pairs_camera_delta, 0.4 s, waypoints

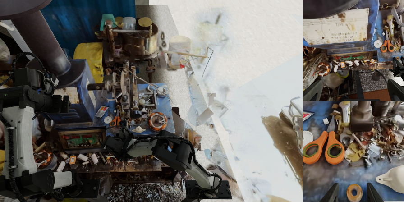R -143 178 994, -6 -33 94, 100 -3 5, 40. L -390 19 747, -1 12 99, 100 1 1, 94. Camera 933, 2 -57 -82

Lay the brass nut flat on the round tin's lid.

R: position x=+2 y=+5 z=+0 rotation rx=-1.1 ry=+0.5 rz=-1.3 grip=-1 | L: position x=+0 y=+0 z=+0
